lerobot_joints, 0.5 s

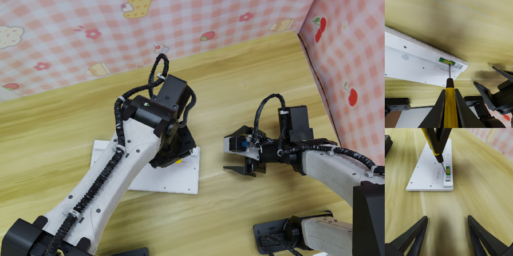R joints -4 88 23 -11 -53 -73, 222 -112 28, 20 79 -58, 97 -25 0, 73. L joints -36 103 75 -64 13 -50, 233 16 85, -17 -17 -97, 26 -96 12, 17. Camera 141 0 758, 22 -4 -98, -19 -98 0
{"right_j1.pos": -4.2, "right_j2.pos": 88.5, "right_j3.pos": 23.3, "right_j4.pos": -10.9, "right_j5.pos": -53.1, "right_j6.pos": -72.7, "right_grip.pos": 78, "left_j1.pos": -35.6, "left_j2.pos": 103.3, "left_j3.pos": 74.5, "left_j4.pos": -63.5, "left_j5.pos": 13.3, "left_j6.pos": -50.0, "left_grip.pos": 18}

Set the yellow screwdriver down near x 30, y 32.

{"right_j1.pos": -4.2, "right_j2.pos": 88.5, "right_j3.pos": 23.3, "right_j4.pos": -10.9, "right_j5.pos": -53.1, "right_j6.pos": -72.7, "right_grip.pos": 78, "left_j1.pos": -44.3, "left_j2.pos": 89.0, "left_j3.pos": 53.5, "left_j4.pos": -43.1, "left_j5.pos": 1.1, "left_j6.pos": -46.8, "left_grip.pos": 0}
